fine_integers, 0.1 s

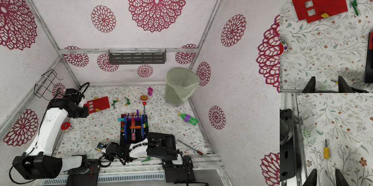R 88 186 50, 24 77 -59, 96 -29 1, 30. L 269 303 233, 31 0 -95, 2 -100 1, 34. Camera -116 -46 884, 65 -3 -76, -4 -100 0
8822,18553,5040,-19298,-14312,-9947,3026,26903,30305,23251,30948,318,4951,3391

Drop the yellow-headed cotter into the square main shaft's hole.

8898,18619,4915,-19284,-14354,-9899,3073,26893,30305,23243,30948,318,4948,3402
